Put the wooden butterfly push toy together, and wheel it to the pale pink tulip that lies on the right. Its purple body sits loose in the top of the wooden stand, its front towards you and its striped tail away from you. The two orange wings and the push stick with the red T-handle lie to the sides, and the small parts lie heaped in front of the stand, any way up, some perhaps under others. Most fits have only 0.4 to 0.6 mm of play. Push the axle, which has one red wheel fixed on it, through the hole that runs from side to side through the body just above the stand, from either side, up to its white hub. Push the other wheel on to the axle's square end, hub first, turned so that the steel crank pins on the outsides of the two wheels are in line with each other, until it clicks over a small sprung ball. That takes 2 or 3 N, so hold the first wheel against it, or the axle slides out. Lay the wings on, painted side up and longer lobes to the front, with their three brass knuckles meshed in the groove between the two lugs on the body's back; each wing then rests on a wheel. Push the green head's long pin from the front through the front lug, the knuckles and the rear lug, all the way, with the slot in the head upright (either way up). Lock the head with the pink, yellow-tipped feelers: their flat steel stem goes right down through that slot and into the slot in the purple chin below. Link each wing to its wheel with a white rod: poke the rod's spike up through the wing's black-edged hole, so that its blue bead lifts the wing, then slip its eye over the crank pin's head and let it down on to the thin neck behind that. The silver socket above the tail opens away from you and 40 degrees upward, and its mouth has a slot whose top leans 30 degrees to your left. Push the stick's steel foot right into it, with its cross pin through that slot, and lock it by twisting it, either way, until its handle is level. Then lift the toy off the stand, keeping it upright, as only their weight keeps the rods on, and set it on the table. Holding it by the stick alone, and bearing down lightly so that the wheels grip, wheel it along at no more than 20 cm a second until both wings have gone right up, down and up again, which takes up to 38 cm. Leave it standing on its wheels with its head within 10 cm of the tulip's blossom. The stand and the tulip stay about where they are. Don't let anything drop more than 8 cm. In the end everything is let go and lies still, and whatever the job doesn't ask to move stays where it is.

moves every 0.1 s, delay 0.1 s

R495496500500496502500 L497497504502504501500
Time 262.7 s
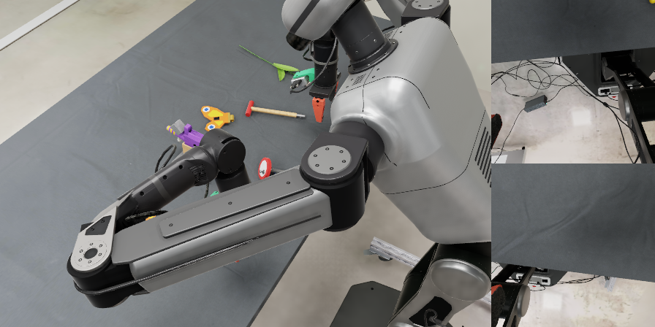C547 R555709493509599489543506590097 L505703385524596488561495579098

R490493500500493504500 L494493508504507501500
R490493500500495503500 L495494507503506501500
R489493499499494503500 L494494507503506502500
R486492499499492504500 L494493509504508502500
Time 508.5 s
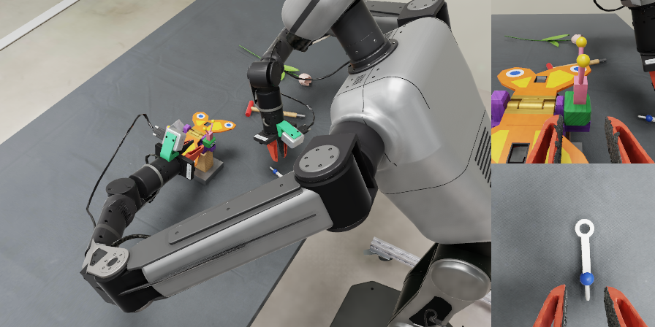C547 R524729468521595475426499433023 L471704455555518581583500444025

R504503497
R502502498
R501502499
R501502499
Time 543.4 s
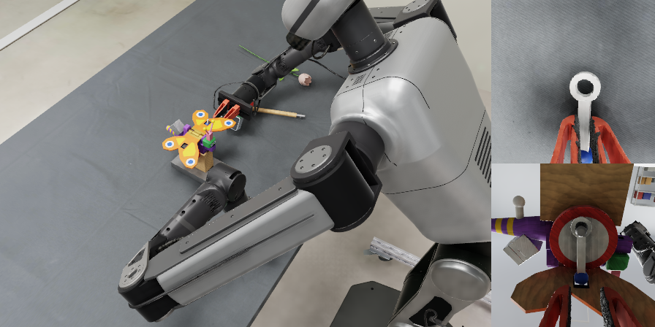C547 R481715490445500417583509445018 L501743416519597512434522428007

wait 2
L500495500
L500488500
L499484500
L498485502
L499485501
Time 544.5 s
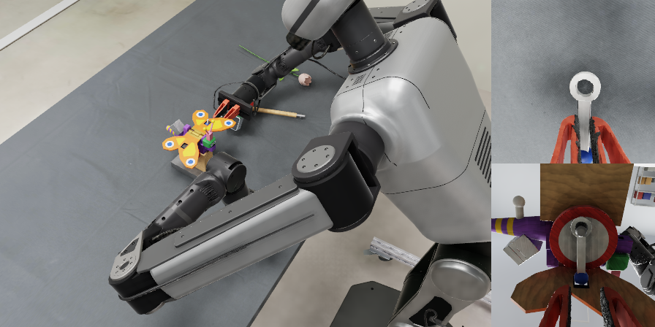C547 R481715490445500417583509445018 L501734415519597512434521428007

L500498501491455495494
L500498501490449494494
L500498502490450494494
L501498502491450494494
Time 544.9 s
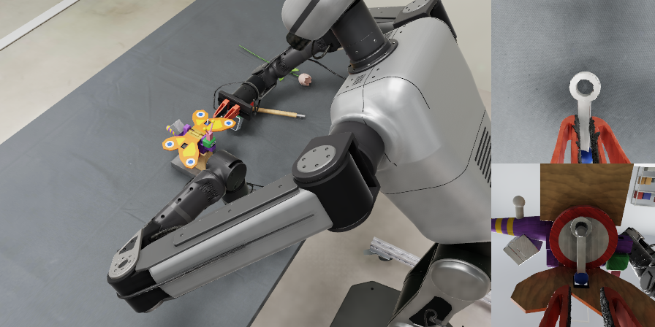C547 R481715490445500417583509445018 L501734414519598511491513401007

L501498503491449494494
L500498502491449494494
L500498503491450494494
L500498503495472497494
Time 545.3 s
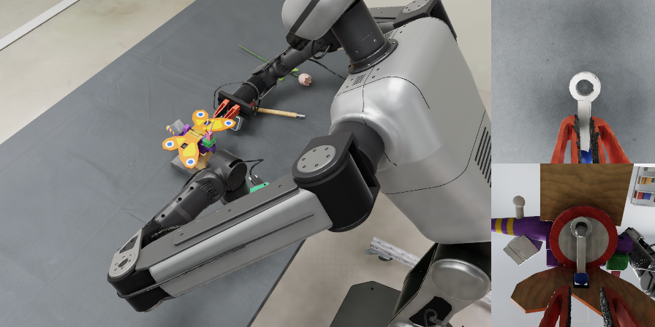C547 R481715490445500417583509445018 L502733414519598511570495429007

L499498503499494500494
L500498503
L499498503
L500498503
L499498502
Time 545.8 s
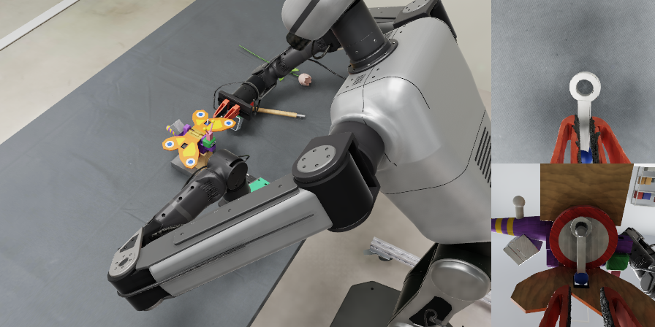C547 R481715490445500417583509445018 L502733415519598511574493433007

L500498502
hold
hold
hold
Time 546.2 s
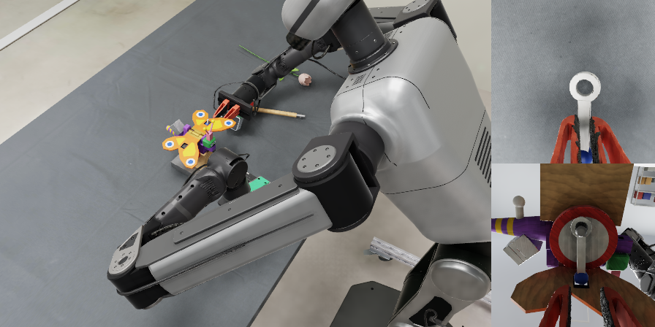C547 R481715490445500417583509445018 L502733415518598512574494433007

hold
L500501499499498499494
L500503496497495496494
L500505494493490493494
L499507492490483490494
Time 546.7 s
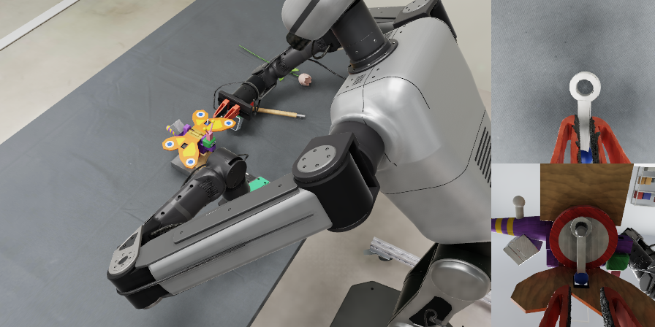C547 R481715490445500417583509445018 L503733414522597509576489436007

L498508490487478488494
L498507489485473485494
L497505491483469484494
L495502494481465482494
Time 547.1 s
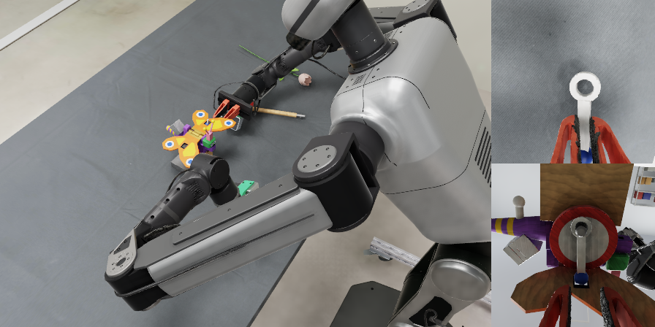C547 R481715490445500417583509445018 L503736410541591500588460474007

L492499499480461481494
L488496505479457480494
L483493510478455480494
L476491515478454480494
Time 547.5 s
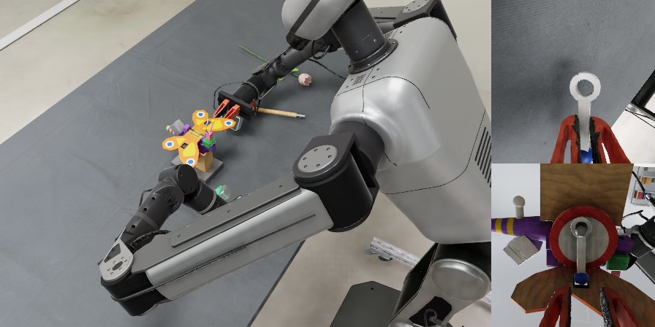C547 R481715490445500417583509445018 L501734412562578504574439529007

L469489519479454479494
L462489522481454479494
L455489523482455480494
L450489521484457481494
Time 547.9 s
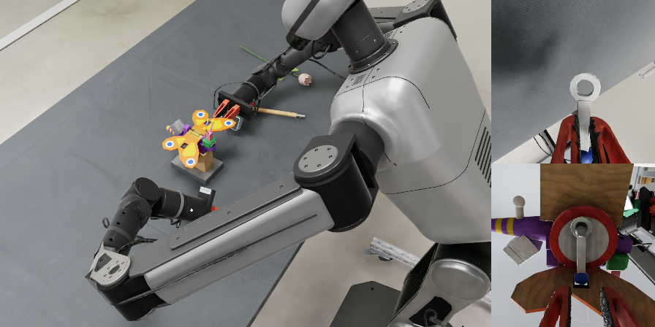C547 R481715490445500417583509445018 L487728422574559532509443582007

L447490519486460482494
L447491514488464483494
L451493511491469485494
L457494507493474488494
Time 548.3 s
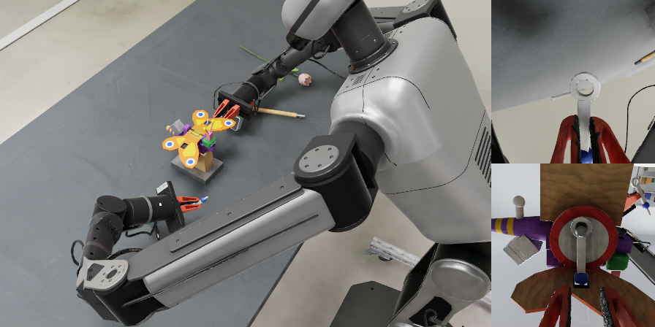C547 R481715490445500417583509445018 L468724429565549559455462581007

L467496504495481491494
L478497501497488495494
L489499500499495498494
L496500499
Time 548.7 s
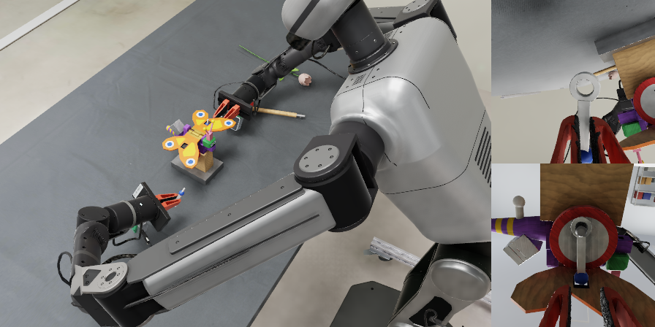C547 R481715490445500417583509445018 L459723430558546567438471573007

L498501500
hold
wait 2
L497501506498497499494
L493502523496492494494
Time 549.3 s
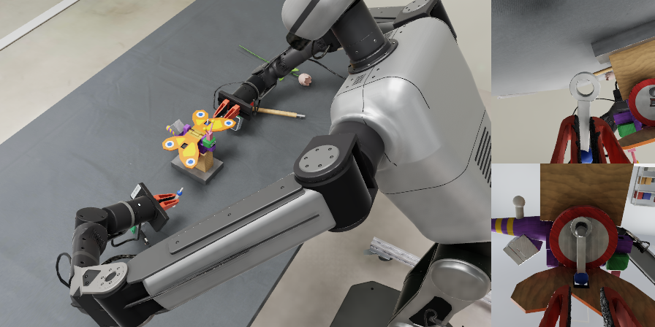C547 R481715490445500417583509445018 L458723430557547568437472572007

L489502542494486490494
L490501555493484487494
L494499554495486487494
L496499539497491491494
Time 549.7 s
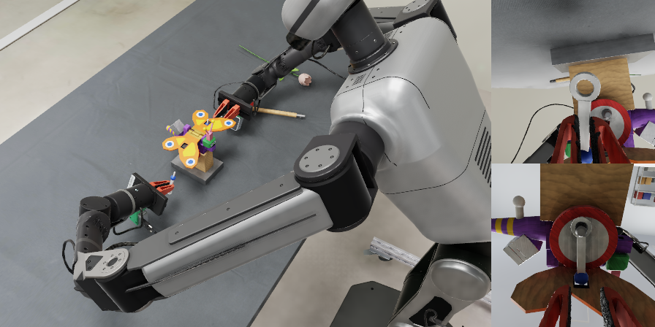C547 R481715490445500417583509445018 L453724447549545575419491558007

L499499519499497497494
L500499506
hold
hold
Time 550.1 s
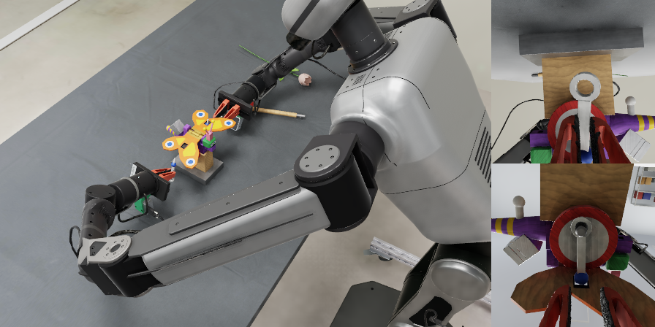C547 R481715490445500417583509445018 L453724452549543576418493557007

hold
L503500504
L507500509500500499494
L510500510
L512500511501501498494
L512500511
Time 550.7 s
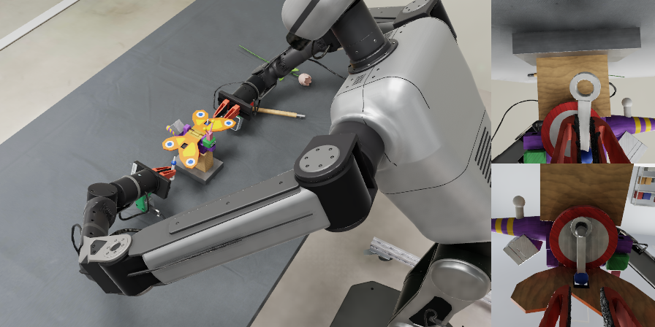C547 R481715490445500417583509445018 L454724454548543576417494555007

L512501511
L511501508
L509500507
L508499507
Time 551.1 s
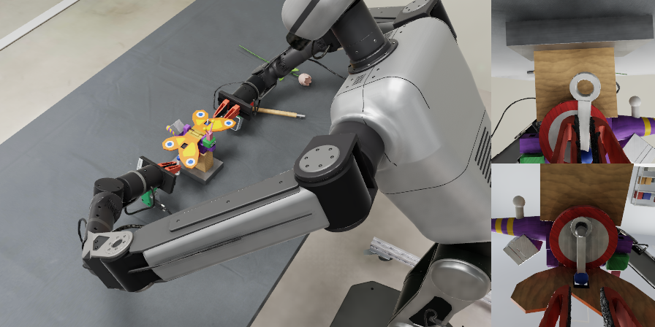C547 R481715490445500417583509445018 L457723457548542577417494556007

L508498508501501499494
L508498507
L505494505
L503491503502500500494
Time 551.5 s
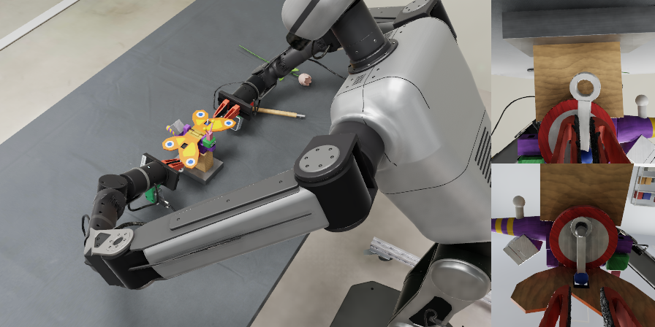C547 R481715490445500417583509445018 L459723460549542576417495556007

L502488502
L501488501503500500494
L499491500503500499494
L500494500503500499494
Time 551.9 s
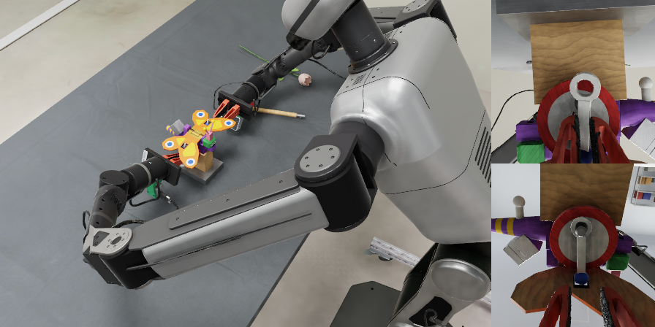C547 R481715490445500417583509445018 L460719461550539578417493556007

L501497500502500498494
L501499500502501498494
L502500500502501498494
L502500500502500498494
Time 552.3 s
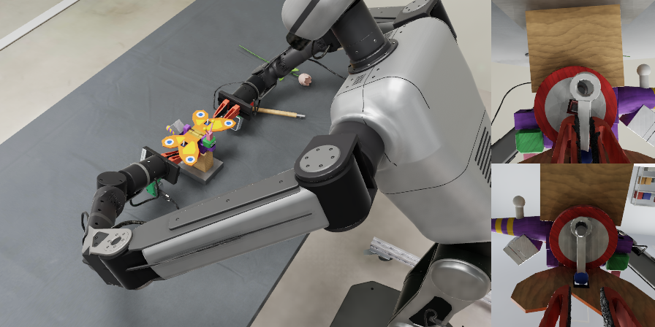C547 R481715490445500417583509445018 L459717461550535579417492556007

L503500500502500497494
L502500500502500497494
L503501500502501498494
L503501500502501498494
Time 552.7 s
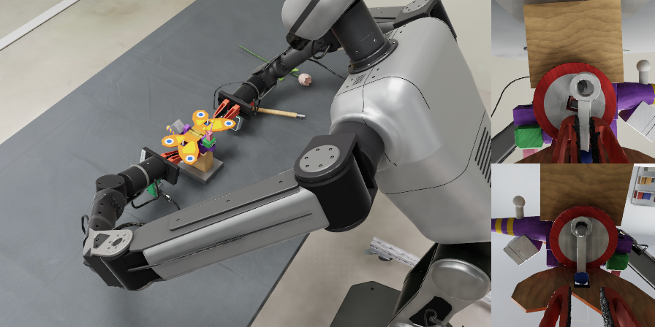C547 R481715490445500417583509445018 L459716461551532580417492556007

L503500500502501498494
L503500500502500497494
L503500500502500497494
L503501500502501498494
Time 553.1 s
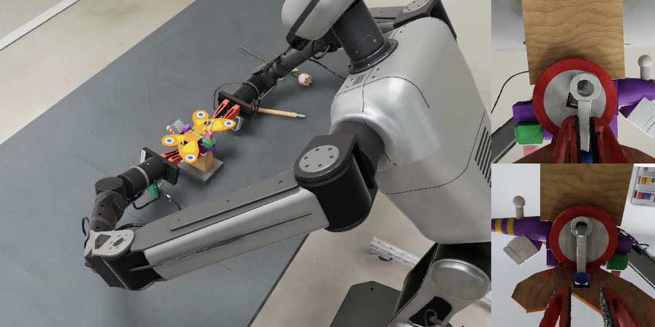C547 R481715490445500417583509445018 L460716461552528581417492556007

L503501500
L502501500
L502500500
L502500500
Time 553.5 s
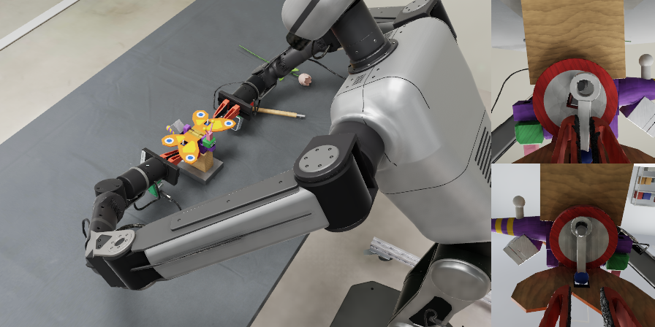C547 R481715490445500417583509445018 L460716461552527581417492556007

L502500500
hold
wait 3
L501500501501500499494
L502500501502500499494
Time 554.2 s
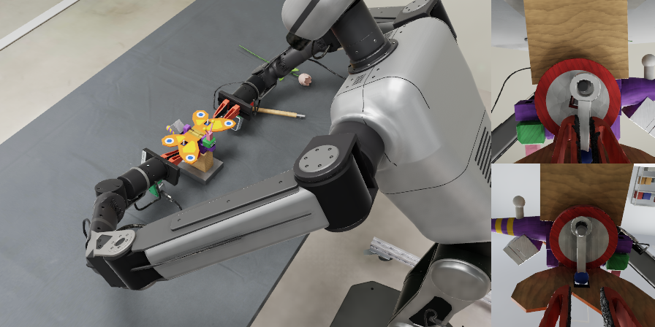C547 R481715490445500417583509445018 L460716461553526581418493556007

hold
L501500501502501499494
L501499502
L501499502
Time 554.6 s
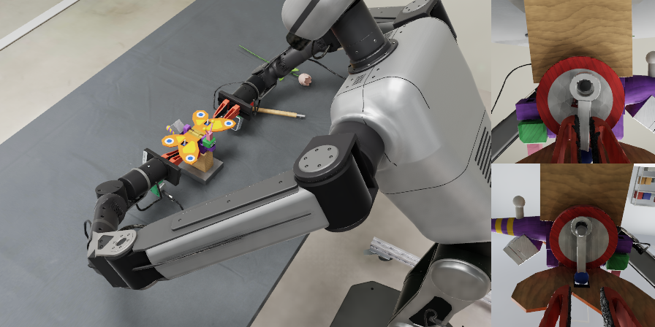C547 R481715490445500417583509445018 L461716462554524581418492557007

L501499501501500499494
L500499501502500499494
hold
L500501500502500499494
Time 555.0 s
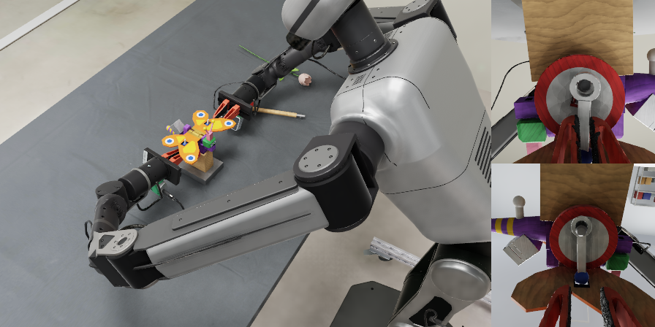C547 R481715490445500417583509445018 L461716462554522581418492557007

hold
L500501500502500498494
hold
L500500501502501499494
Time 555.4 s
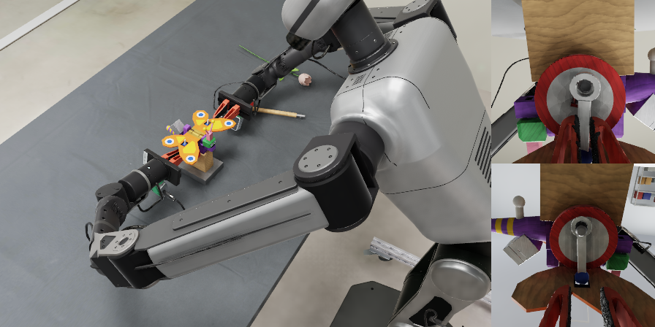C547 R481715490445500417583509445018 L461716462555520582418492557007

hold
L500500501502500499494
hold
L500500500502500498494
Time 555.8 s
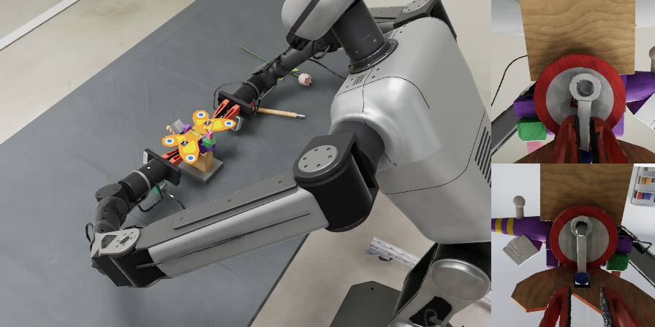C547 R481715490445500417583509445018 L461716462555517582418492557007

L501499500503501499494
hold
L500500501502500499494
hold
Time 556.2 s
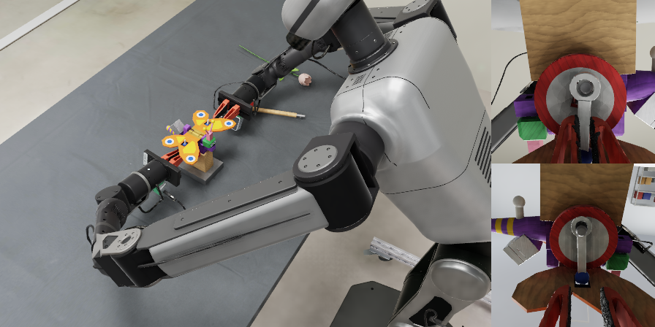C547 R481715490445500417583509445018 L461716462556515582418491557007

L500500501502500498494
hold
L501500500502500499494
L500500500502500499494
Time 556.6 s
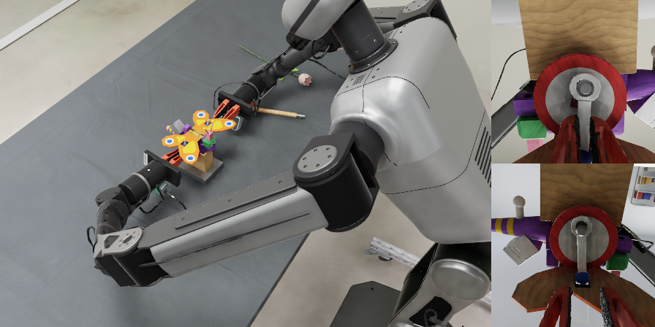C547 R481715490445500417583509445018 L461716462556513582418491557007

hold
hold
hold
hold
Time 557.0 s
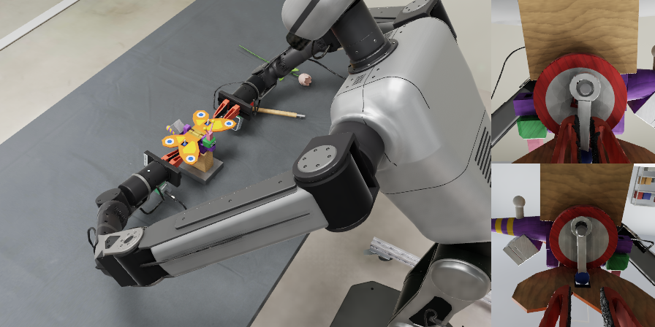C547 R481715490445500417583509445018 L461716462556511582418492557007

hold
hold
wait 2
L500500500501500499494
hold
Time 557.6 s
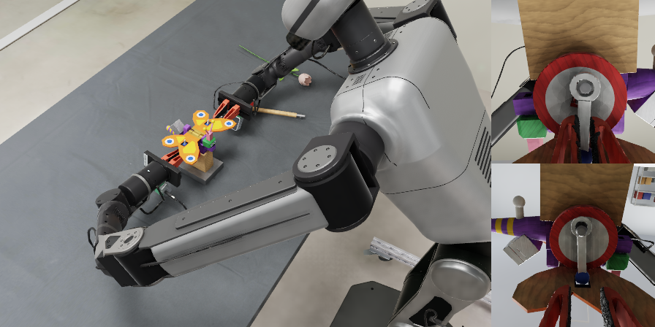C547 R481715490445500417583509445018 L461716462556511582418492557007

L501500501502501499494
hold
L501500501502500498494
hold
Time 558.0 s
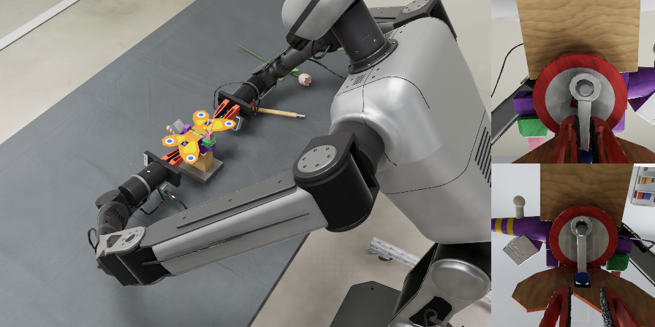C547 R481715490445500417583509445018 L461715463557508582419491557007

L500501500502500498494
hold
L501501501502501499494
L501500501502501499494
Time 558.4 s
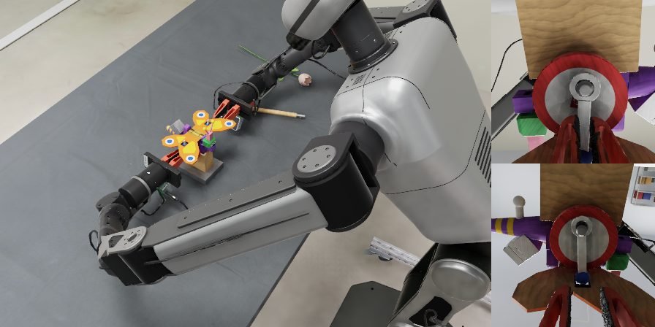C547 R481715490445500417583509445018 L461716463557505582419491557007

L501500501502500498494
hold
L500501500502500498494
hold
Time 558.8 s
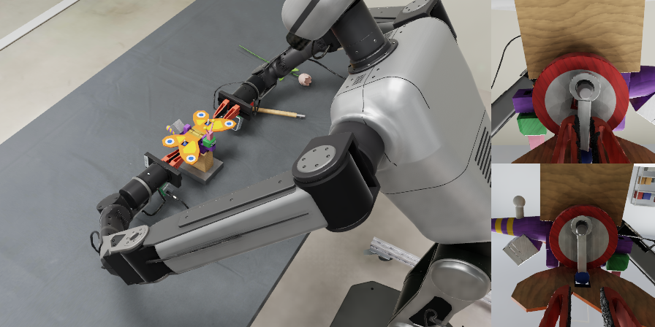C547 R481715490445500417583509445018 L462716463558502582419492557007

L501501501502500499494
L501501501503500499494
hold
hold
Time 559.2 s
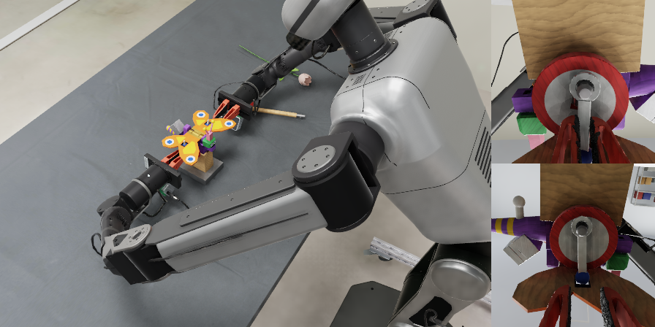C547 R481715490445500417583509445018 L462716463557500582418491557007

hold
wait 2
L500500500
L500500500500500500514
L500500500499500500513
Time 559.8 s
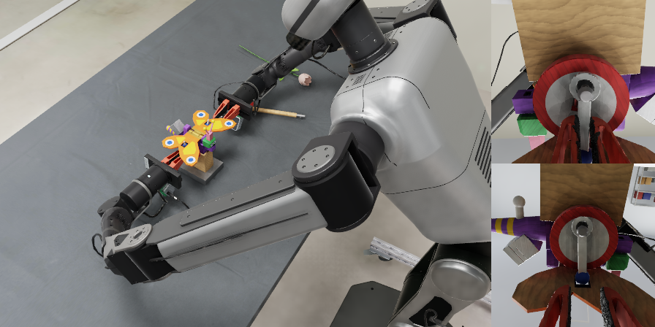C547 R481715490445500417583509445018 L462716463557499582418491557008

L500501500499500500510
hold
L499501499
hold
L496501495
L494501492
L493501490
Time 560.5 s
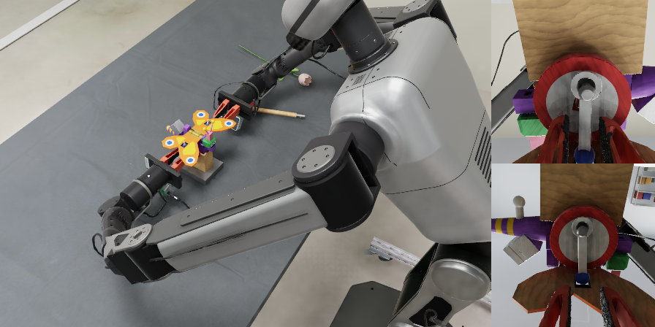C547 R481715490445500417583509445018 L462716462558499581419491558018

L492501490
L492501491
L493501492
L494501492
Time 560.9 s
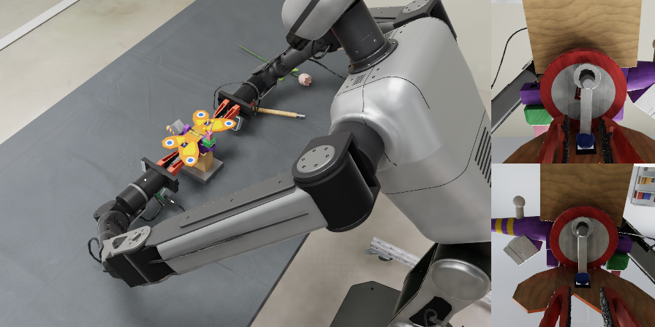C547 R481715490445500417583509445018 L460716459558499581419491558018

L495500494
L495500494
L495500494
L495500495
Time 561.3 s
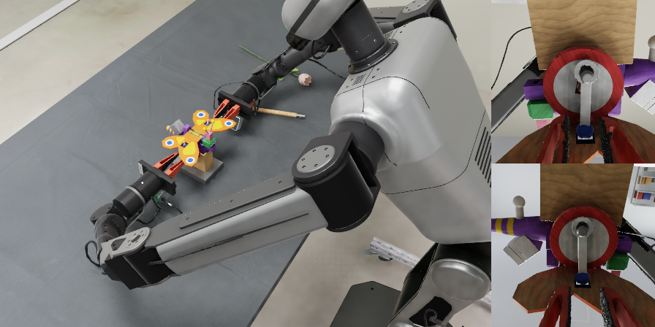C547 R481715490445500417583509445018 L459716457558499581419491558018

L495500495
L495500495
L495499496
L496499496
